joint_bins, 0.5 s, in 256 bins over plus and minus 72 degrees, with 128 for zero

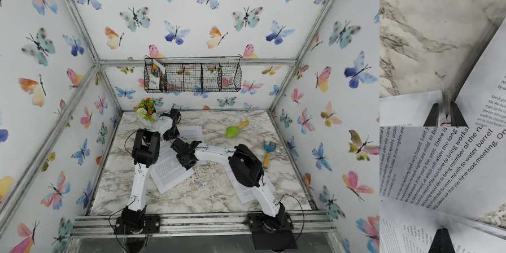R joints 54 131 100 -41 6 106, 306 95 21, 25 19 -95, -76 -57 -32, 3. L joints -17 138 112 -55 -8 -39, 482 183 16, 19 10 -98, 38 -92 -2, 15. Camera -122 73 873, 63 -2 -77, -2 -100 0

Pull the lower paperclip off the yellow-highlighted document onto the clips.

115 133 149 91 120 118 53 130 112 102 151 137 176 82
